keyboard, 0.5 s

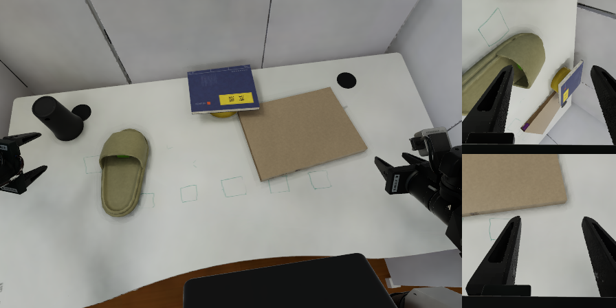R 336 583 231, -12 65 75, 99 0 15, 59. L -416 602 253, 22 69 69, 8 -72 69, 76. Camera 770, 0 92 38, 100 0 0

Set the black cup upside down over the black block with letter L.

L> d31 r9 s53 i4 e18 j31 x13
